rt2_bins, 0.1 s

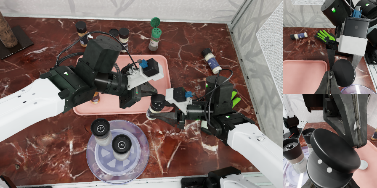R 225 -108 160, 17 95 -26, 99 -17 1, 37. L 250 -95 224, 2 -89 -45, -100 -3 2, 0. Camera 7 -1 711, 43 -11 -89, -6 -99 10

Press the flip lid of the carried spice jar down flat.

0 128 129 127 127 129 128 255 124 127 126 127 128 129 255
